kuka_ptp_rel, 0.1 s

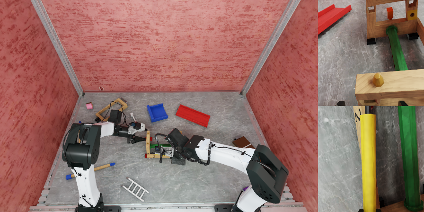R joints 49 96 61 -34 4 -36, 247 -35 70, 28 22 -94, 96 -13 25, 11. L joints -6 114 62 -15 66 75, 362 112 77, 5 -92 -38, -99 0 -14, 49. Camera -101 51 885, 63 -2 -77, -1 -100 1

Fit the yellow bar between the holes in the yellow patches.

R: GRIP(0.0)
L: PTP_REL {A1 -0.34, A2 0.08, A3 -0.25, A4 0.96, A5 -0.15, A6 -0.74}
L: GRIP(49.8)
